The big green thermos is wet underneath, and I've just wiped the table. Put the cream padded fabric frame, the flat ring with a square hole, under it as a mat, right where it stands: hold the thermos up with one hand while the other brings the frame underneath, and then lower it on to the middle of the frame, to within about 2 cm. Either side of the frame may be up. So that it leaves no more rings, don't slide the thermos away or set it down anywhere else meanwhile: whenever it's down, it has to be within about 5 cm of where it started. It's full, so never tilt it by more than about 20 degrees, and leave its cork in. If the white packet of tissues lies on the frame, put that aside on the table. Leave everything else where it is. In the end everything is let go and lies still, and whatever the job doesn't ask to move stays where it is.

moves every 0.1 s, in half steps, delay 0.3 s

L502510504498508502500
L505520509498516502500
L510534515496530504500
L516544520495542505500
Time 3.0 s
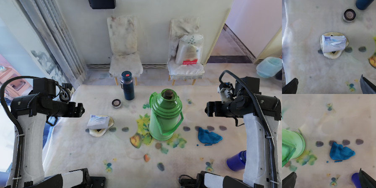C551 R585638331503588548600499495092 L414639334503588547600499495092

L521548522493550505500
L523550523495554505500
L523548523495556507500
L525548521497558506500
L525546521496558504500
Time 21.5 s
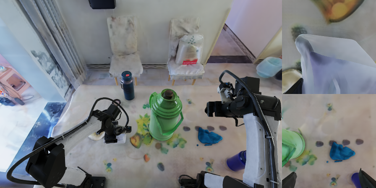C551 R585638331503588548600499495092 L459697323511599505503505400075

L541524435493506505500
L538532443493504505500
L523548453493502505500
L510560467493498505500
L493572475491496509500
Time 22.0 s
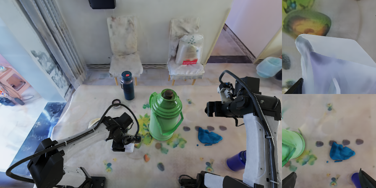C551 R585638331503588548600499495092 L471697311511599501491502400075

L488576479491496511500
L486558482493496509500
L484542482493498509500
L484530484493498509500
L486526486495498509500
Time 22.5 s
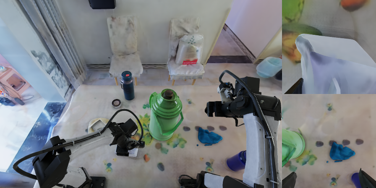C551 R585638331503588548600499495092 L474705309512599501490502400075

L486526486495498507518
L486526486495498507518
L488522487495498507510
L491516491496498504500
L496508496
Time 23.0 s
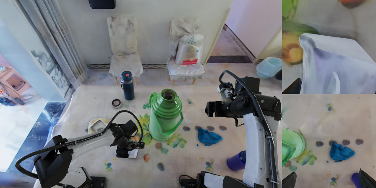C551 R585638331503588548600499495092 L473707308511599500491501400092

L496504496
L498484498
L498464500
L502434502
L514404514507500495500
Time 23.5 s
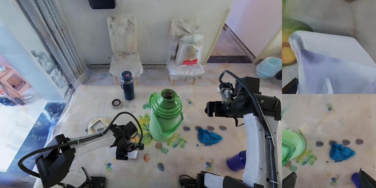C551 R585638331503588548600499495092 L472708307510600498492499400092

L523386522511500489500
L523384523513500488500
L518400520511500489500
L516414518511500491500
L512440515509500491500
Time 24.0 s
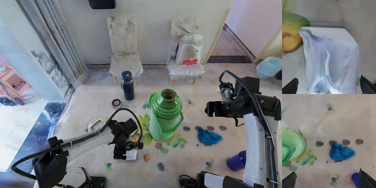C551 R585638331503588548600499495092 L470696305505600494492494400092

L510458513509500491500
L507468511509500493500
L507470511509500493500
L507470511509500493500
L507470509509502493500
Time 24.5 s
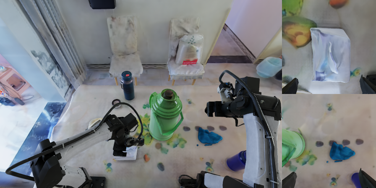C551 R585638331503588548600499495092 L472689306506600495492496400092

L505474509507502493500
L503484506
L500494504
hold
hold
hold
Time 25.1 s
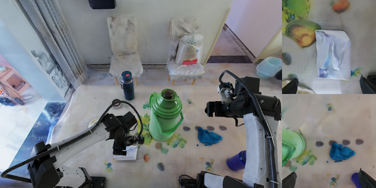C551 R585638331503588548600499495092 L473685307509600499492499400092

hold
R487494493508496501500 L482496514502492496500
R474490485515492504500 L463492527503484490500
R457484475523488505500 L442488539504476483500
R444476468529484507500 L432492538504474481500
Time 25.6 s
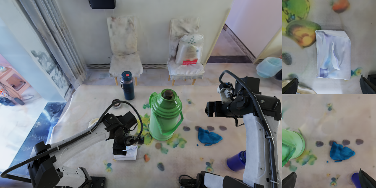C551 R585639331503588548600499495092 L472685308510600499491500400092

R446476470529484509500 L439502531500478482500
R445478474527484511500 L441506529498480480500
R443482478527482511500 L441506531497480478500
R443486480525484511500 L445506529499482478500
R443484480525484511500 L447510530499482476500
